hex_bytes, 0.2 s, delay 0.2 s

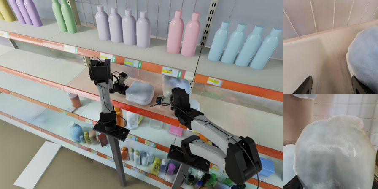R 199 626 653, 9 28 96, -4 -96 28, 78. L -108 779 890, 62 47 63, 73 -2 -69, 64. Camera 811, 0 69 72, 100 0 0

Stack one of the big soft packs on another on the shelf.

8078007FF8077FB81096881A8908427FD8028034D0
